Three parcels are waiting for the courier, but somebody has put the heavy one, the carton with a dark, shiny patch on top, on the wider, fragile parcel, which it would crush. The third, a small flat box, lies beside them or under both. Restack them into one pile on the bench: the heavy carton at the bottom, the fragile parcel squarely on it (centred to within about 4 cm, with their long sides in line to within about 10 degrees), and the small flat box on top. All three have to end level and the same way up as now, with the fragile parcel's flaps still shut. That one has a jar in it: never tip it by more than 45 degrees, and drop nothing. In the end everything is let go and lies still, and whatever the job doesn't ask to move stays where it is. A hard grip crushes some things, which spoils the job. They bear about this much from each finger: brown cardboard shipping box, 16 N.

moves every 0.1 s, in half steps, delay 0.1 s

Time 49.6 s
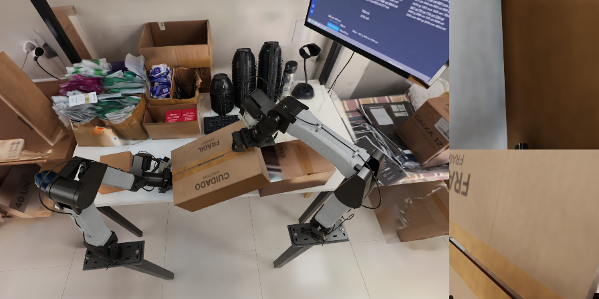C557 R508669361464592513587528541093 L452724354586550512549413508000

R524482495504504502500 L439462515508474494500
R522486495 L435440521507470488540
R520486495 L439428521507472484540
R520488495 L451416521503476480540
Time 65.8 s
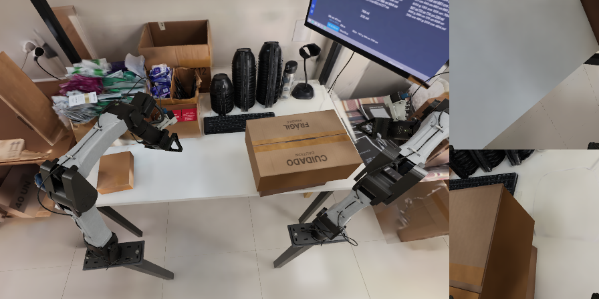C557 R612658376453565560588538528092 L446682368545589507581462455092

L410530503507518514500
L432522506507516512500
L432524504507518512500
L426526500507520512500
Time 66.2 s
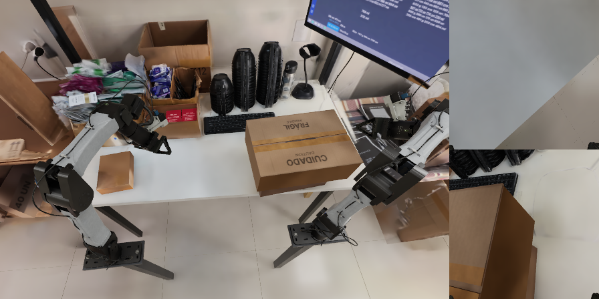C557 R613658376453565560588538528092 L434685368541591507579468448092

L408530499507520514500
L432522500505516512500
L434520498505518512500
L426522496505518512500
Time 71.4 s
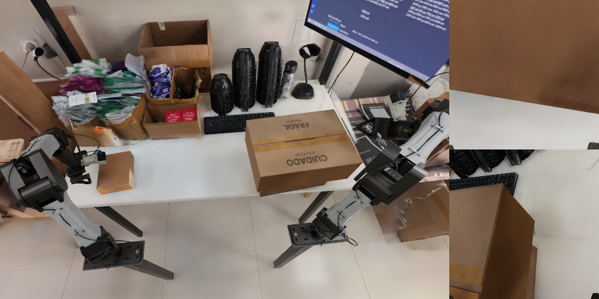C557 R613658376453565560588538528092 L349724362504600506533504406092

L550508507500520500500
L561500515504528500500
L569494518508534500500
L581488524510538501500
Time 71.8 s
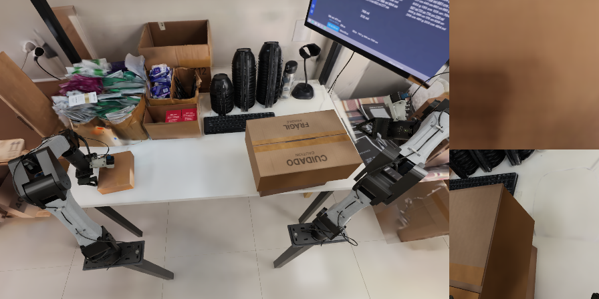C557 R613658376453565560588538528092 L355727363504600504522503402092

L597484529510540501500
L589482527508534498500
L589482523508530498500
L591482521508528498500
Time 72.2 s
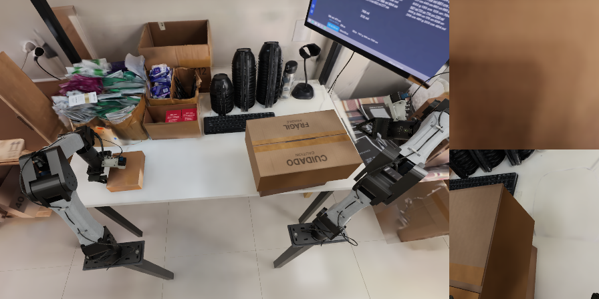C557 R613658376453565560588538528092 L366728366503600505504504400092

L583482516506524498500
L589482513506524498500
L592484509506522498500
L584484506504518498500
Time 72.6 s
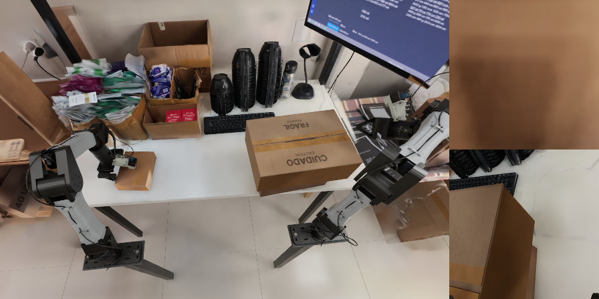C557 R613658376453565560588538528092 L376727369503600504492505400092

L590484503504516496500
L592484501504514496500
L586484499504512496500
L593484493504510494500
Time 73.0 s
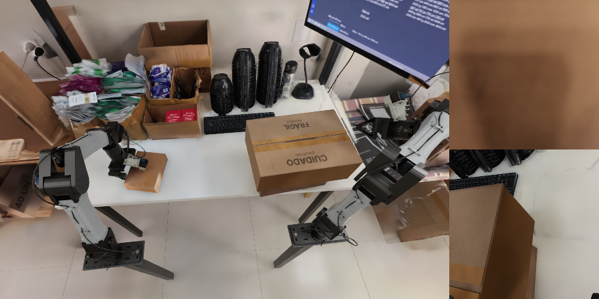C557 R613658376453565560588538528092 L388727370502600504481505402092

L595484489504508494500
L587482489502506494500
L593482487502506492500
L595482487505504490500
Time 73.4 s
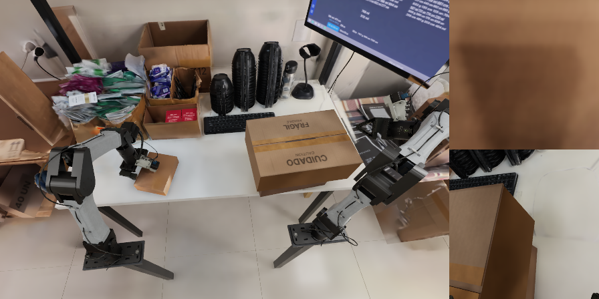C557 R613658376453565560588538528092 L401728369502600504475504403092

L589482487505504490500
L595482483503502488500
L599482479501502486500
L591482481501500486500
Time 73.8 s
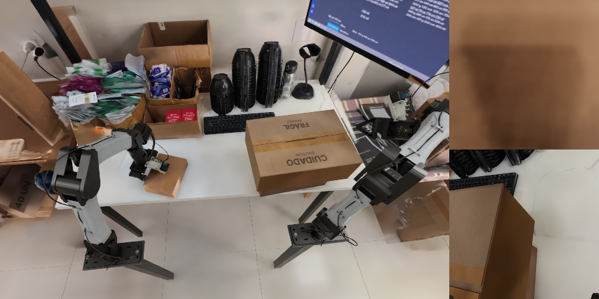C557 R613658376453565560588538528092 L413728367503600504471504404092

L597482479501500482500
L601480479501498480500
L595480479501498480500
L601480477499498478500
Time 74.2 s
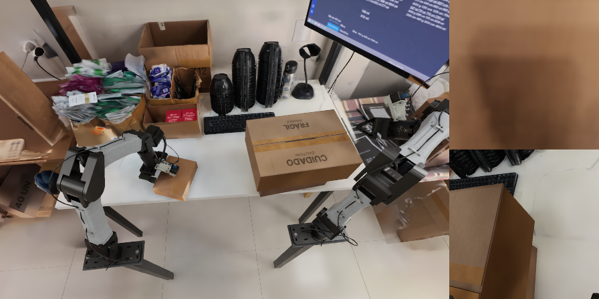C557 R613658376453565560588538528092 L424727363506600502469504405092

L605480478499496476500
L597480481499498476500
L603480479497496472500
L607480478496496468500
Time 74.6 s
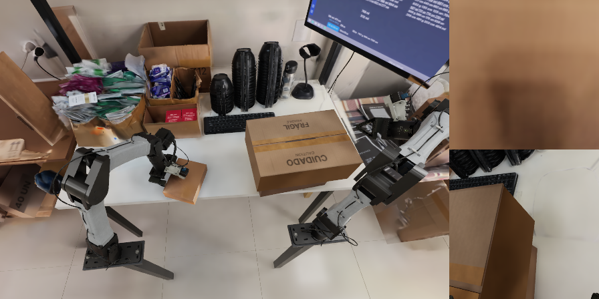C557 R613658376453565560588538528092 L434727360511599501470505405092

L599482479496496470500
L606480474492498466500
L608480472490498463500
L595482475490498465500
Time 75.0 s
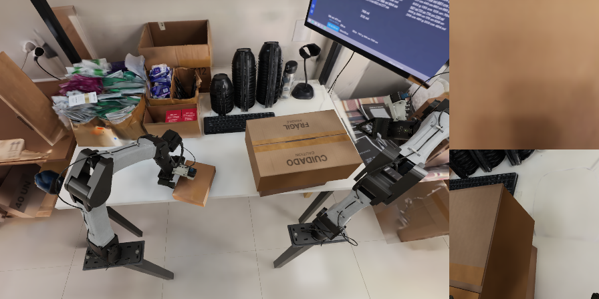C557 R613658376453565560588538528092 L445726358522597501471507404092

L587484475488494459500
L577484476486490453500
L553490475486490463500
L530492472485494477500
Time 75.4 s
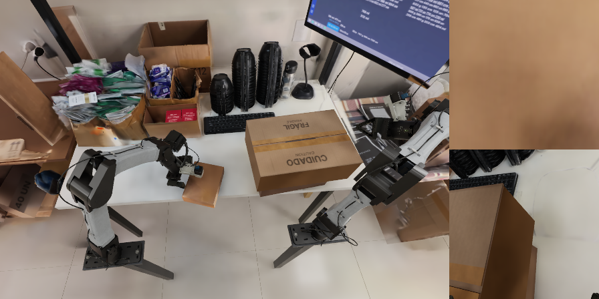C557 R613658376453565560588538528092 L457726357540592500476510403092

L509486480489492481500
L497486486491490481500
L485474475509494486500
L482458469528498492500
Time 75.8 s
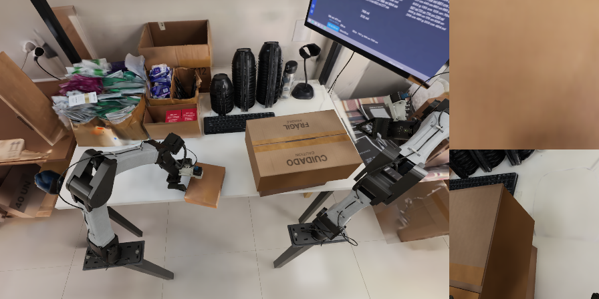C557 R613658376453565560588538528092 L456727355544590498479508402092

L482442457542502498500
L480442455548500503500
L483456445548498509500
L479468443548494511500
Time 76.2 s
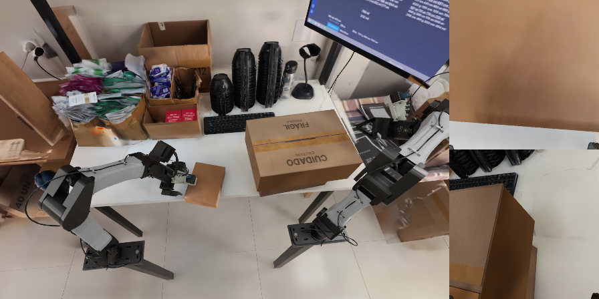C557 R613658376453565560588538528092 L452721349545587517479529407092

L485476445548490511500
L491480451548488509500
L500484458548486505500
L506488464550484503500
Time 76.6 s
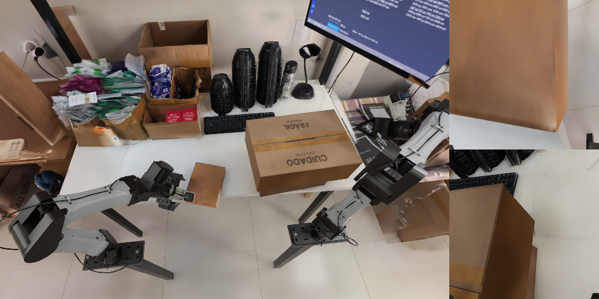C557 R613658376453565560588538528092 L452718339542581541476554419092

L516492469550484499500
L519494475550482497500
L523496481550482495500
L525498485550482495500
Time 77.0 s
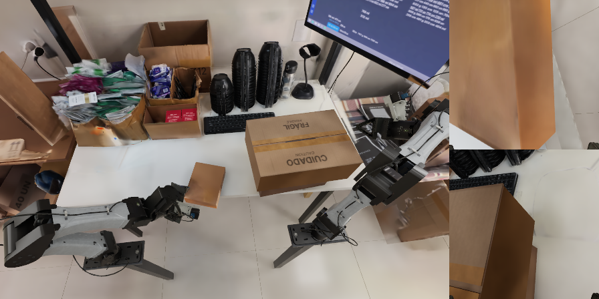C557 R613658376453565560588538528092 L460717333546565561479575437092

L523510485550480499500
L519512485550480499500
L502506494536482500500
L494506494534480500500
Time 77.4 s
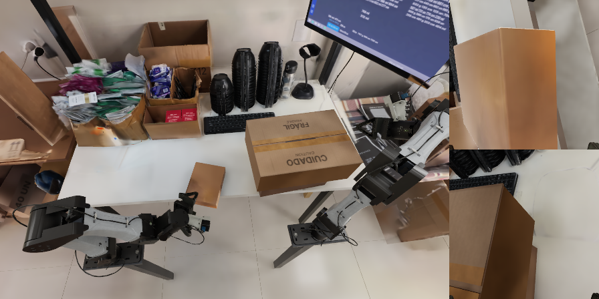C557 R613658376453565560588538528092 L467719330545547576482588456092

L502502492534482496500
L505508486532484498500
L497508490530482500500
L498500492528484495500
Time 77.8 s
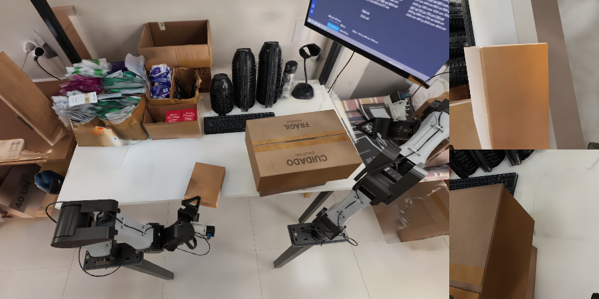C557 R613658376453565560588538528092 L469721328541534584486594469092

L500496492526486495500
L502494492526486495500
L504492492522488497500
L508492498526482495500
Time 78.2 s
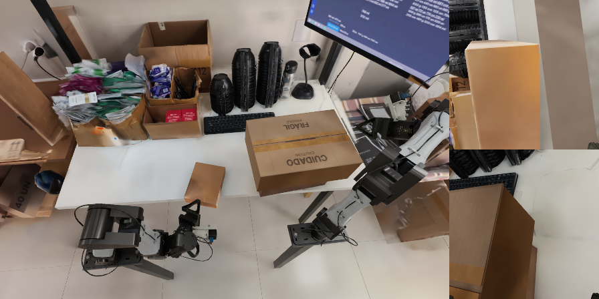C557 R613658376453565560588538528092 L469723328537524590488597479092

L512488505532476492500
L508490502528480495500
L496492498518486503500
L494486496510492503500
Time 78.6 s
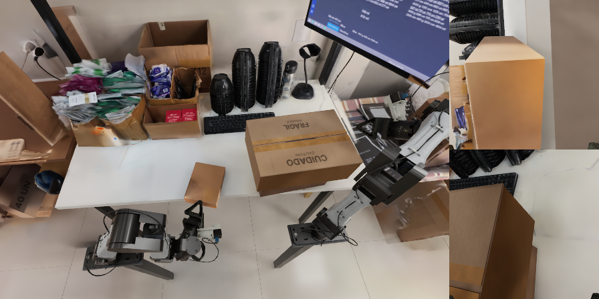C557 R613658376453565560588538528092 L471723329530511595492599491092

L500484494506496496500
L504486492504498496500
L504490492
L504492494
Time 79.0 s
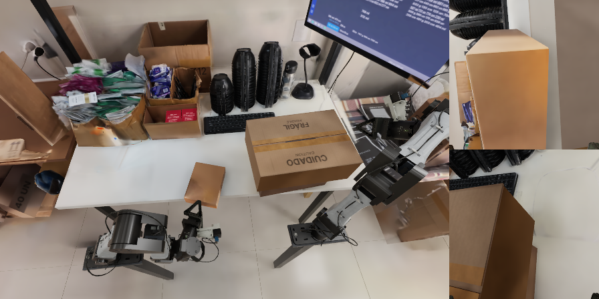C557 R613658376453565560588538528092 L470722329528509595492599493092

L504494496
L502496498
L502498498
hold
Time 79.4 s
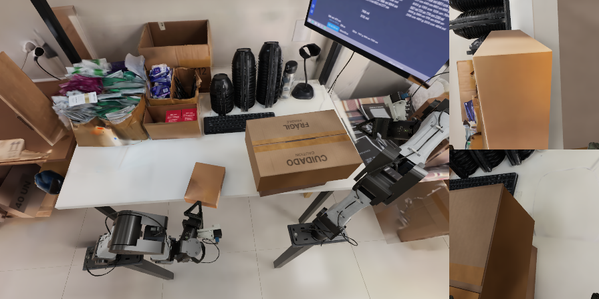C557 R613658376453565560588538528092 L470722328528508596493600494092

hold
L503498526
L503498550500498498500
L505504560
L507514558499502510500
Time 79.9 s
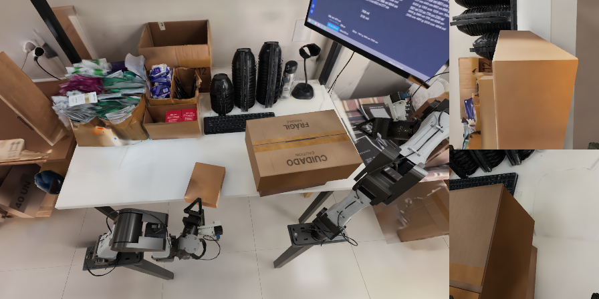C557 R613658376453565560588538528092 L471720334526506596498600494092

L512512539497506510500
L511512525498508508500
L507510514498506506460
L505510510498506506460
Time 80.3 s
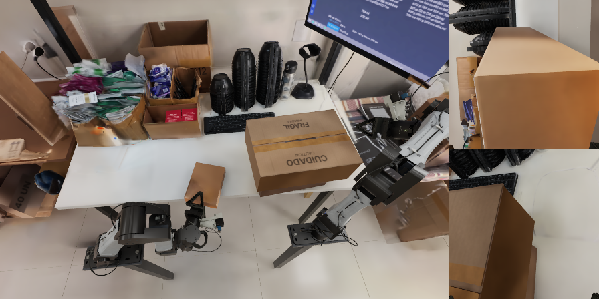C557 R613658376453565560588538528092 L472720338526507596496600494071

L504510508498504504460
L502508508498502504460
L499508510500502502460
L499506510500500502460
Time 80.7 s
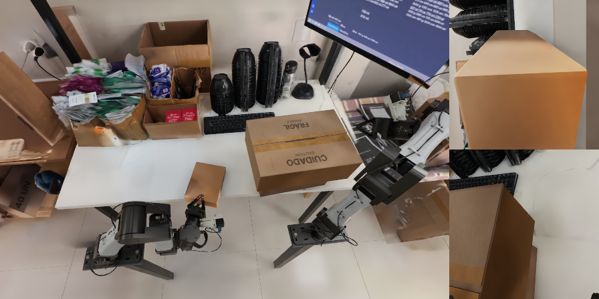C557 R612658376453565560588538528092 L472720338527507596495600494044

L500508508500502502460
L498506506498502502460
L496466504
L496424502502500502490
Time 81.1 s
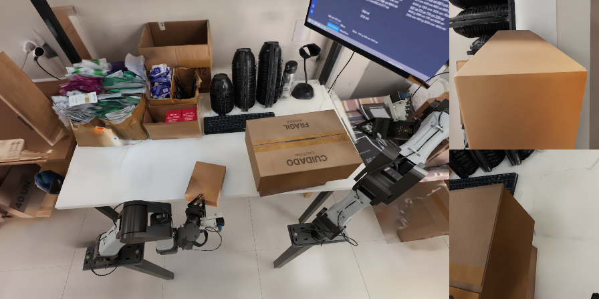C557 R612658376453565560588538528092 L473720339527508596494600494043

L496386502
L496362498507500490490
L498346498509506484490
L496346498509510484490
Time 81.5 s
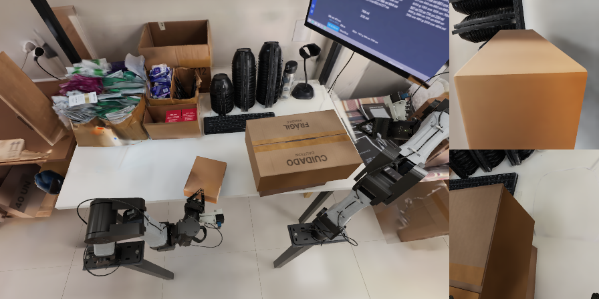C557 R612658376453565560588538528092 L473707339529509595489599494043

L498352498509520488490
L500356498509528490490
L510354499509536490490
L518352497511542489490
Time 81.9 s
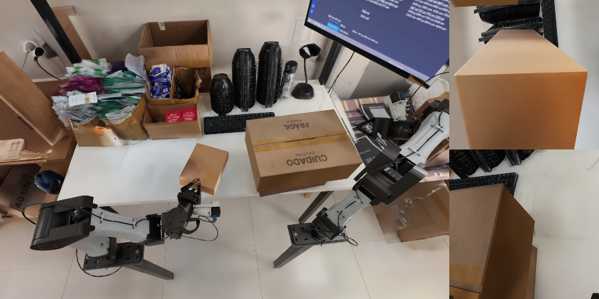C557 R613658376453565560588538528092 L472686340538507592490599497043

L534346500511550485490
L546332500513554481490
L558334503513560479490
L564340501513562477490
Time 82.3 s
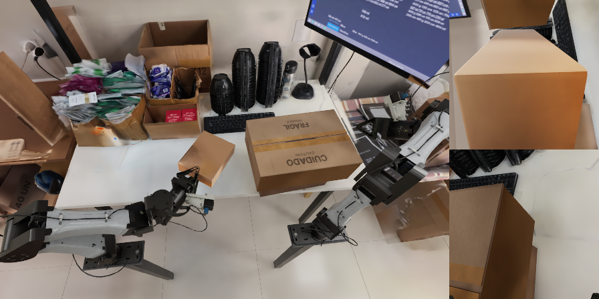C557 R613658376453565560588538528092 L476668343558506582489599500043

L572356502513564477490
L576364498513566479490
L584382500513568481490
L590404501511568485490
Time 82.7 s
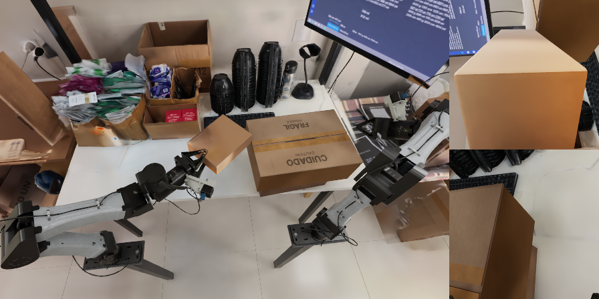C557 R613658376453565560588538528092 L486652349577500564497600503043

L567428488509552488490
L565432485509552488490
L567428490511554489490
L550428495511542487490
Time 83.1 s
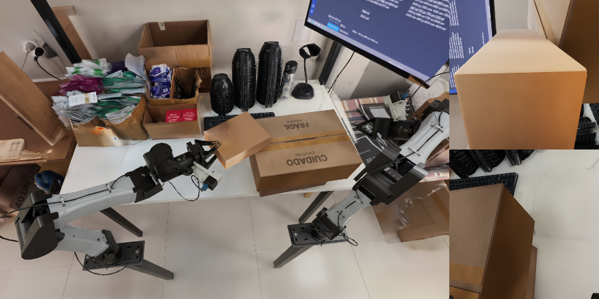C557 R613658376453565560588538528092 L497649351590500543498600502043

L547438490511542489490
L549442487511544489490
L549442491511540489490
L539450488509534490490
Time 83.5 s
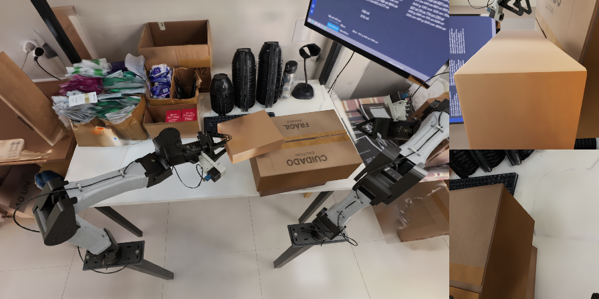C557 R613658376453565560588538528092 L504648354596499526500600502043

L533452484509526490490
L529450486511522489490
L523452487511516489490
L521454491511514489490
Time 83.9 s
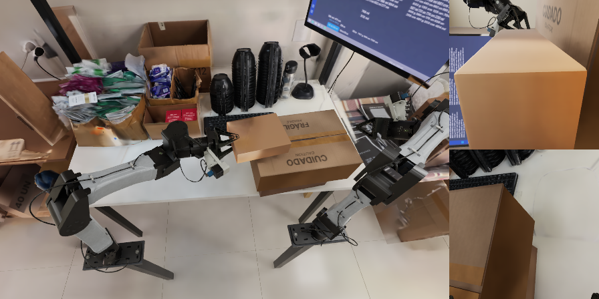C557 R613658376453565560588538528092 L509649353599500516500600501043

L518450493511512489490
L518448495511510489490
L516448493511510489490
L513450491511508489490
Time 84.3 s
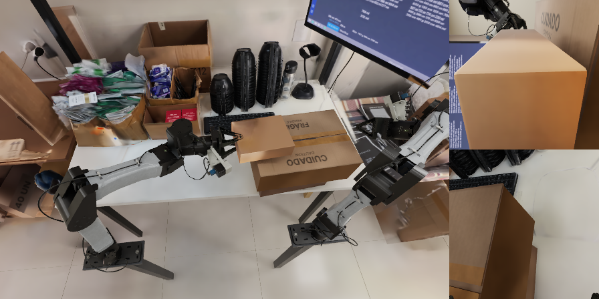C557 R613658376453565560588538528092 L512649354599499512501600501043

L507450490511506489490
L503450490511504489490
L502448492511504489490
L502448492511504489490
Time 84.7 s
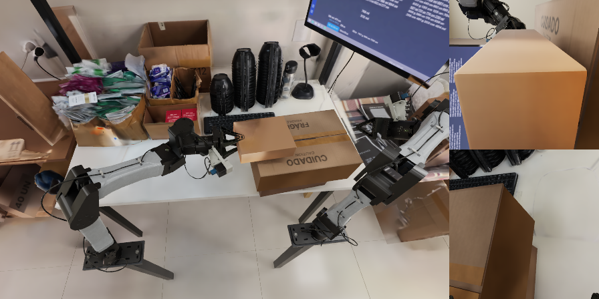C557 R613658376453565560588538528092 L512650353600499510501600501043

L502448492511502489490
L500456492509502490490
L500472492504502494490
L498482492
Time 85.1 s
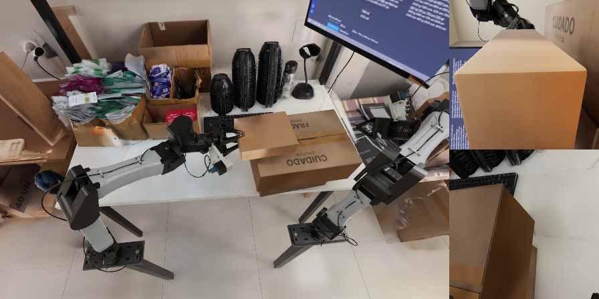C557 R613658376453565560588538528092 L513645353599495509504600504043

L498484494
L498486494
L498486494
L498488496
L498488496
L498488496
L498490496
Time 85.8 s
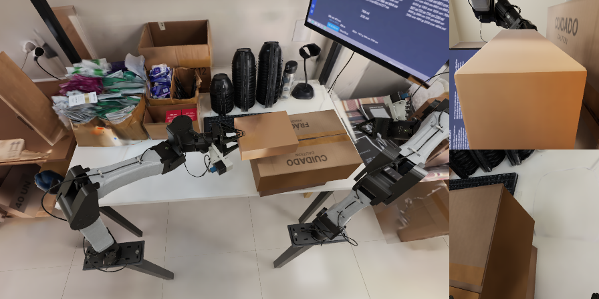C557 R612658376453565560588538528092 L513644353599495509505600504043

L498492496
L498492496
L498494496
L498496498
hold
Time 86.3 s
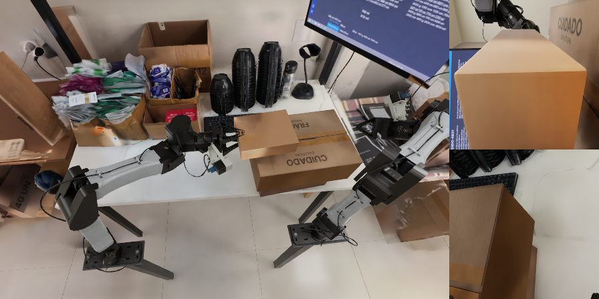C557 R612658376453565560588538528092 L513643353599494509506600505043

hold
L500504502
L500504500
L502504500
L502504500
L500504502
L500504502
L500504500
L518528505
L536552510
L541572514
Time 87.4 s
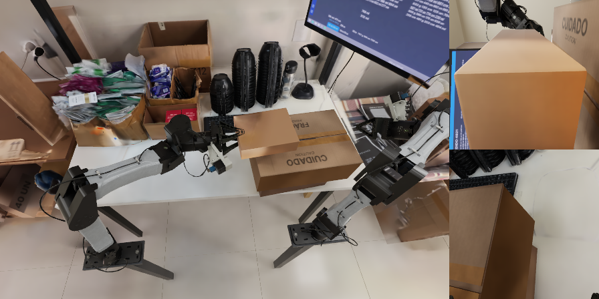C557 R612658376453565560588538528092 L513641353599491508509599507043

L539602514491498510490
L527606515491498512490
L515592513491496510490
L511594513491496512490
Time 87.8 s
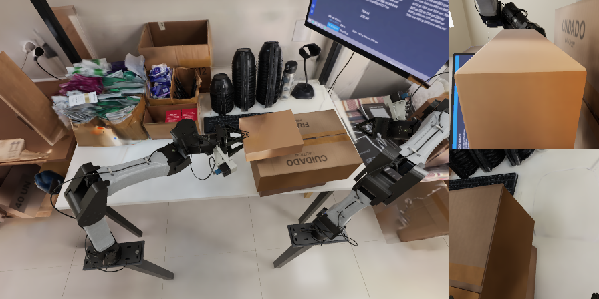C557 R612658376453565560588538528092 L516645353599488506511599509043

L511596513489496513490
L511594513489496513490
L509586511489496513540
L509578511489496513540
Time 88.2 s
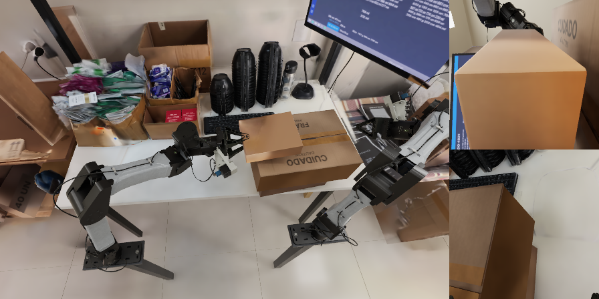C557 R612658376453565560588538528092 L517648353599488506512599510049

L509576511489496513540
L509578511489496513512
L509578511489496513506
L508572508489496513500
